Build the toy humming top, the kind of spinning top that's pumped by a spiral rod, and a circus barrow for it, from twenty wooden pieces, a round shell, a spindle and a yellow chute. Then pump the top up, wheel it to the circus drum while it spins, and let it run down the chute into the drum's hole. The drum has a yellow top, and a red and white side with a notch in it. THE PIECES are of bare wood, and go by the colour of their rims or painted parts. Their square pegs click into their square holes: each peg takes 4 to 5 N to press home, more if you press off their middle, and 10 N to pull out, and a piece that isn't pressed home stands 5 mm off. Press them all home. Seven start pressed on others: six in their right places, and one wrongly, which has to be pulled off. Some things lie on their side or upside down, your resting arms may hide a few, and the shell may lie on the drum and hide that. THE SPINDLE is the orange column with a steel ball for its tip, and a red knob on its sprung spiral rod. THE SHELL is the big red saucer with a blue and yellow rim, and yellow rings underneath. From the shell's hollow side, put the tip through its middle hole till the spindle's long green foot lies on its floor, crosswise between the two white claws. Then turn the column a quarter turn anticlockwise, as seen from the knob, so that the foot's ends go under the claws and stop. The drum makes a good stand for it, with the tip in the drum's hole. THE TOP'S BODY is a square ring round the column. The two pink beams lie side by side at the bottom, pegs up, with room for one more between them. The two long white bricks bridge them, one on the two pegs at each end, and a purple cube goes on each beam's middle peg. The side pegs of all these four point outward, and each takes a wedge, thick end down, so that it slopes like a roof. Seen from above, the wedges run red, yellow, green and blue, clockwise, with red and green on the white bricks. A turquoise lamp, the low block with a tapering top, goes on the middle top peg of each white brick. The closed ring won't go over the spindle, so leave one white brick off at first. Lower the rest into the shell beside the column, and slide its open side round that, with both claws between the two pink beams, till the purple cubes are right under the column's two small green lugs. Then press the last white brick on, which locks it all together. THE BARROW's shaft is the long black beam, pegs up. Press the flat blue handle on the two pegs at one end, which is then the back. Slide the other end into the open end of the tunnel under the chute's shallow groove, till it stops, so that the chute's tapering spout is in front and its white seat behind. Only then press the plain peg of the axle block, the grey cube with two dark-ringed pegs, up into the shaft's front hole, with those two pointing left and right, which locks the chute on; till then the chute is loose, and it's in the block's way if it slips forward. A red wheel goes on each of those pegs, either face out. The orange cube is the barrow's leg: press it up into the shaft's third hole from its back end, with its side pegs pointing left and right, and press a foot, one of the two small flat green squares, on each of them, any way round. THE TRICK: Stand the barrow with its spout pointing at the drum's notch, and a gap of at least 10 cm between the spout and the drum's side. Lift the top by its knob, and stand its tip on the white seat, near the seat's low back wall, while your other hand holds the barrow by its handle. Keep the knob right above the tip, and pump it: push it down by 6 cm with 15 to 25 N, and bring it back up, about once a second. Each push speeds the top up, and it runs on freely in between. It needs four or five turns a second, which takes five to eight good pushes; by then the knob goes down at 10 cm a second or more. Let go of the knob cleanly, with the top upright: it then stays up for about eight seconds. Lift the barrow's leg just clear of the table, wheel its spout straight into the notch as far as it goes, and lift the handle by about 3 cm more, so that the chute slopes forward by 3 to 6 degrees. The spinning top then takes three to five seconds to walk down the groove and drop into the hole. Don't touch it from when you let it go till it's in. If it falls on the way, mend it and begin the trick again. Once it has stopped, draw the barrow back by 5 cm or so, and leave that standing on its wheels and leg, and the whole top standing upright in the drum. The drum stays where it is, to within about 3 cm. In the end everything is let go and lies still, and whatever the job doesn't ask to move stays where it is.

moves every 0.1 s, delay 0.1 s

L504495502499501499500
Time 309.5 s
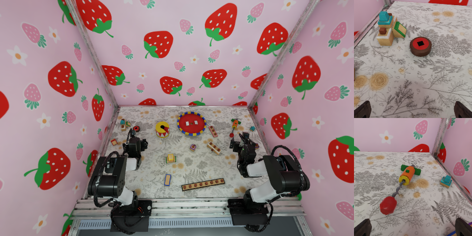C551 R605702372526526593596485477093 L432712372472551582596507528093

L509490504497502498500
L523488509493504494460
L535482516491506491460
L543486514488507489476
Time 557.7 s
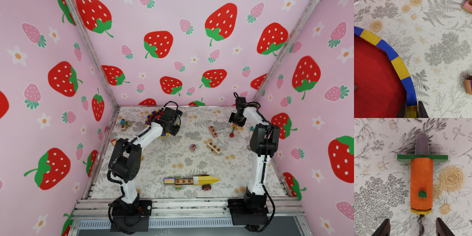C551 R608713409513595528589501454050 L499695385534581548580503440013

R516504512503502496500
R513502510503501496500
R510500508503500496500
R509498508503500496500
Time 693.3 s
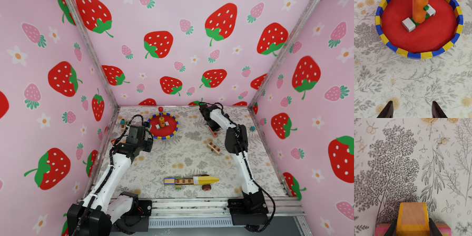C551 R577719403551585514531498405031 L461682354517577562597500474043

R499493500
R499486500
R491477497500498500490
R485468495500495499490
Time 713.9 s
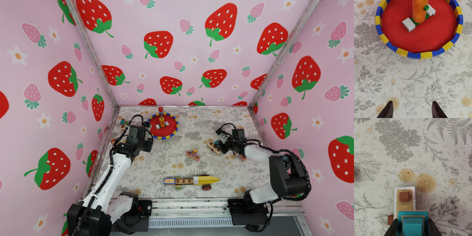C551 R566713367456574551575499566030 L461682354517577562597500474043

R492495492501496502490
R493495492501496503490
R494496493500497502490
R496499495
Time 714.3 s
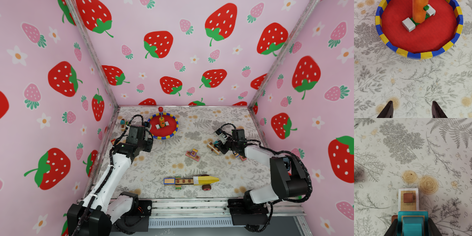C551 R565711366454572551574499568030 L461682354517577562597500474043

R498501497
R500502497
R500502498
R501502498
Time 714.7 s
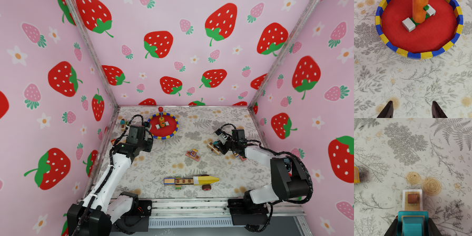C551 R564711366453572551572499569030 L461682354517577562597500474043

hold
hold
hold
hold
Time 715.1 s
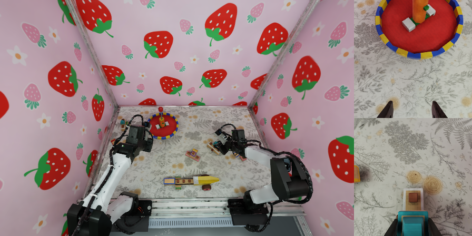C551 R564711365453572550572500569030 L461682354517577562597500474043

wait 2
R500502501
R500503500
R500506500
R500508501
R500508503
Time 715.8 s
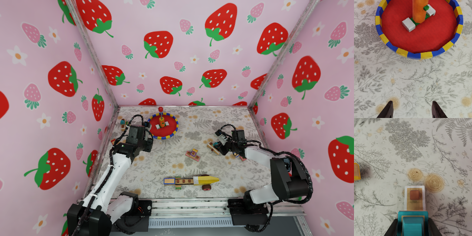C551 R564712364453573549572500569030 L461682354517577562597500474043

R500507505
R500508505
R500510504
R500510503
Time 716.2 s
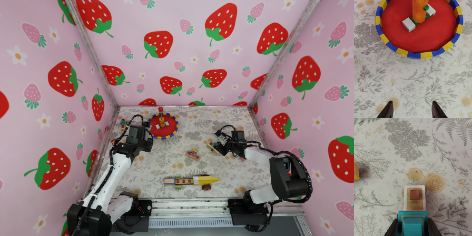C551 R564713364453572550572500569030 L461682354517577562597500474043

R500508503
R500506504
R500505504
R500506503
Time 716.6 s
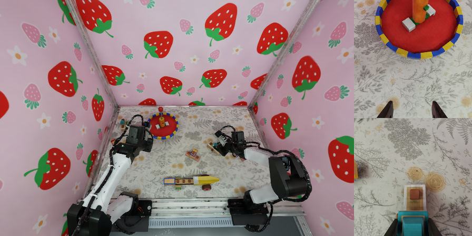C551 R564714365453572550572500569030 L461682354517577562597500474043

R500505503
R500503501
R501502500
hold
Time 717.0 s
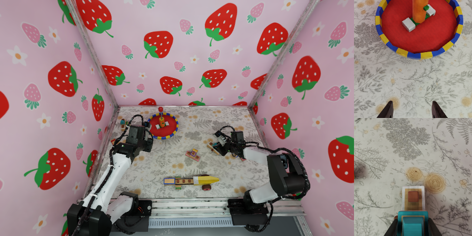C551 R564715365453572550572500569030 L461682354517577562597500474043

hold
R503513492495501499490
R506526484491501497490
R508535478487501496490
R511542468482502494490
R514548458477502492490
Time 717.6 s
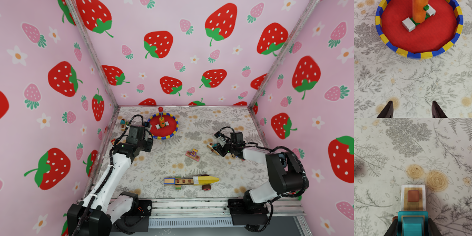C551 R564717365452572550572500569030 L461682354517577562597500474043

R515552454474503491490
R515551454473503490490
R515549455473503490490
R516548455473503489490
R516548455473503487490
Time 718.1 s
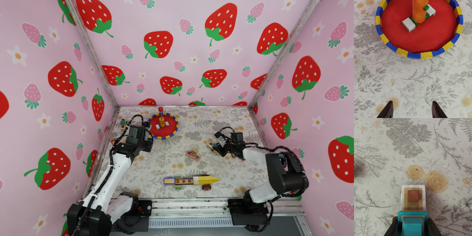C551 R564717365452572550572500569030 L461682354517577562597500474043

R516549455473503489490
R515549455474503491490
R515550455476503492490
R515550455478503492490
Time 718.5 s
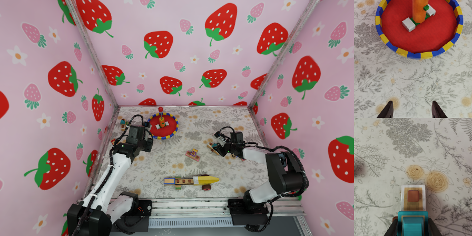C551 R564717365452572550572500569030 L461682354517577562597500474043

R515550455478503493490
R514550456477504495490
R515550456475503493490
R514550455474503491490
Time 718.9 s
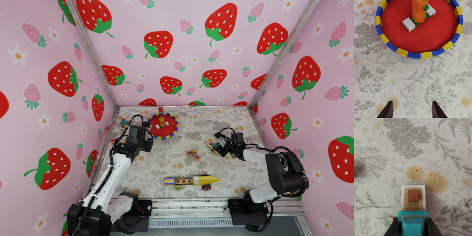C551 R564717365451570552572499569031 L461682354517577562597500474043

R509536468480502492490
R506523481486501495490
R503510492492501497490
R499496501498500499490
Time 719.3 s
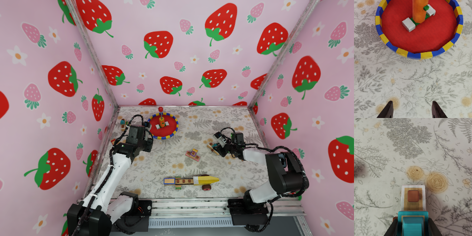C551 R564717365451571551572500569031 L461682354517577562597500474043

R500497501
R501498501
R500498501
R500498501
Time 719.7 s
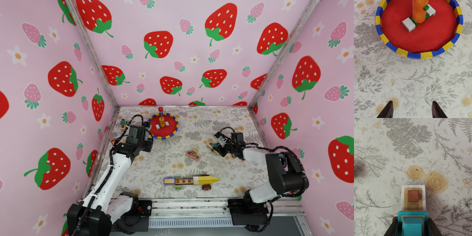C551 R564717365451571550572500569031 L461682354517577562597500474043

R500498501
R500498501
R500498501
R500498501
R501498501
